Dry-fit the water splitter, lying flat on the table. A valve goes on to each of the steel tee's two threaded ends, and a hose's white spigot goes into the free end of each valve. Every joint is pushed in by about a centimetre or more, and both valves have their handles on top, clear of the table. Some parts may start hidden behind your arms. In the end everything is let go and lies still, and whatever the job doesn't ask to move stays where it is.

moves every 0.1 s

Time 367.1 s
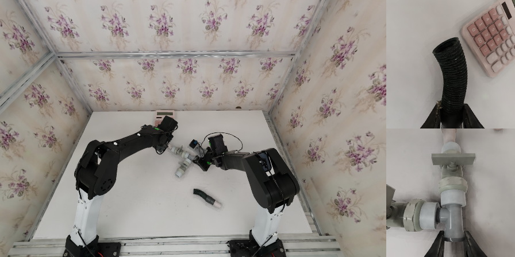C550 R504696356438570537554504584025 L462686383489584553559463571027

L513498497499503498490
L512498497499503497490
L513499497499503497490
L512499497499503497490
L512499497499503498490
L511499498499503498490
R500498501 L510499498499503498490
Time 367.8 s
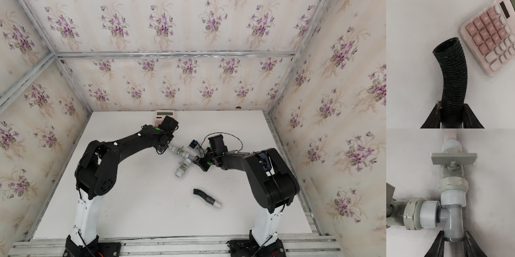C550 R504696355439571536554505584025 L463686383489584554560462571027

R499498502 L509500498499502498490
R499498502 L507501498499502498490
R499497502 L507502498
R499497502 L506502498
R498497502 L506502498
R498497502 L505502498
R499497502 L505502498
R499497502 L505502498
R499498502 L505502498
R499498502 L505502498
R499498502 L505502498
R499498502 L504502498
R499498502 L504502498
R499498502 L504502498
R499498502 L504502498
R499498502 L504502498
R499498502 L504502498
R499498502 L502503499
R499498502 L500503500
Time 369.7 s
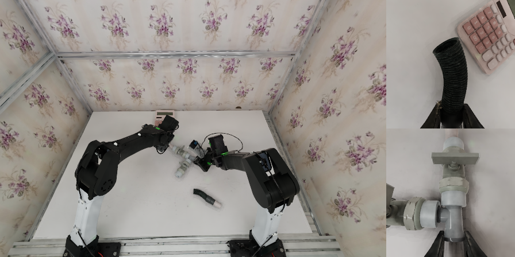C550 R504696355439571536554505584025 L464685383490583554560462570027

R499498502 L498505500499500499490
R499498502 L496506501
R499498502 L494507501498499500490
R498498502 L492508502
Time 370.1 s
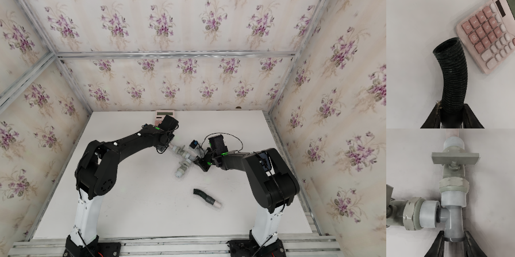C550 R504696355439571536555505584025 L464685383491584554560461570027

R498498502 L489509504498498501490
R498498501 L487510506498497501490
R498498501 L485510507498497502490
R499498501 L483510506498496502490
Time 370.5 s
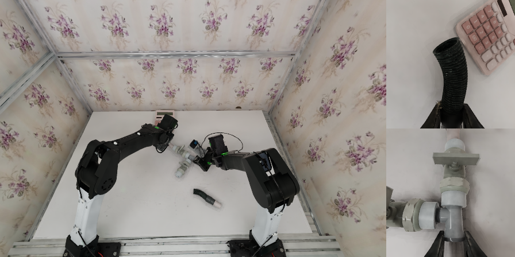C550 R504696356439570537555504584025 L464686384492584553559460571027

L480509506499496503490
L478508506499495503490
L476508507499494504490
L477508506499495505490
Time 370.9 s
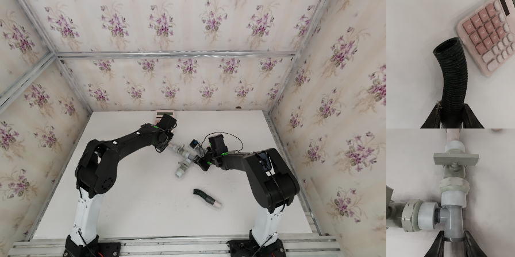C550 R504696356439570537555503584025 L464686385494585553558460571027

L477507506500495505490
R500501498 L477506505500494506490
R500501498 L477505505500495506490
L477505505500495506490
R500501498 L477505505500495506490
R500501498 L478505505500495506490
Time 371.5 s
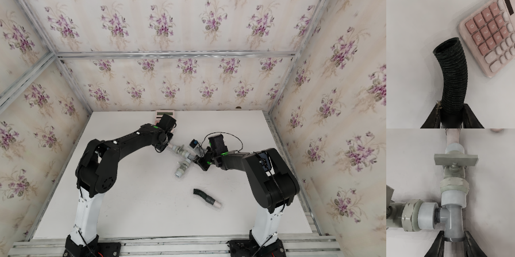C550 R504695356438569537554503584025 L463687385494585552558461572027

R501501498 L479503505501495506490
R501502497 L482502504501496505490
R502503497 L485500504502496505490
R503504496 L487499504502496504490
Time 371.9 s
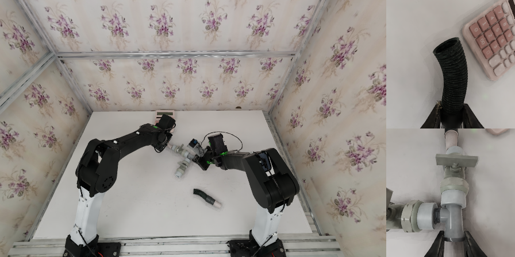C550 R503695357438569538554503584025 L461688385492585551557462573027

R503504496 L489500503501497503490
R503504496 L493500502
R503504496 L497501500
R503504496
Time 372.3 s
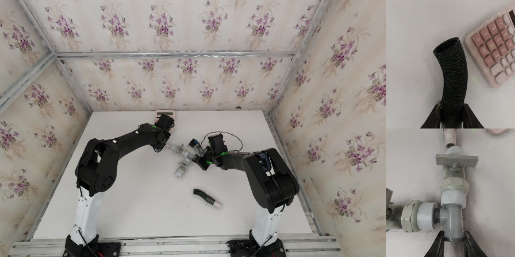C550 R503695357438569538554503584025 L458688386489585552557463574027

R502504496
R502504496 L502500499
R502504496
R502503497
R502503497
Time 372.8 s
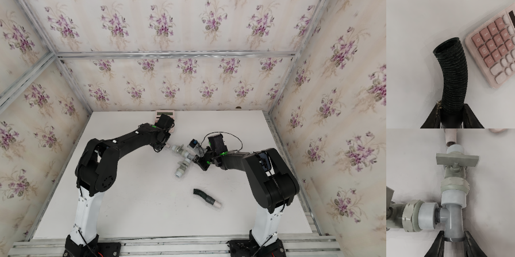C550 R503695356438569537554503584025 L458688386489585552557463574027

R502502498
R501502498
R501501499
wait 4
L503500502501502500490
L506500504501504500490
L506500504501504500490
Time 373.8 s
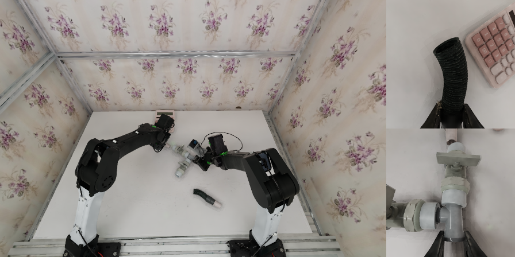C550 R503696356438570537554504584025 L458688386488585552557463573028

L508500506501505499490
L511499508501506499490
L511498508502506499490
L510496508502505499490
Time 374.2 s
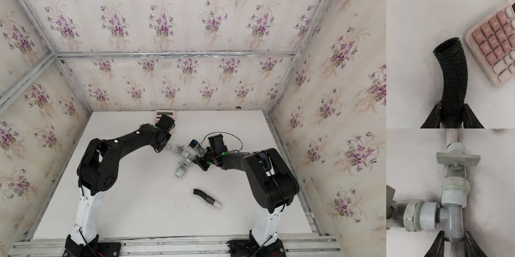C550 R503696356438570537554504584025 L459690386489586551559464572028

L508494507502504498490
L508494507503503498490
L507494506503503498490
L507494506503503498490
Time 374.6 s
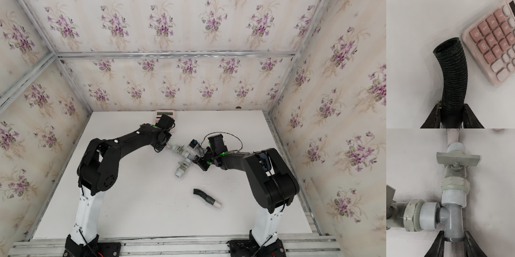C550 R503696356438570537554504584025 L460690386491585551560464571028

L506495505502502499490
L504495504
L503496503
hold
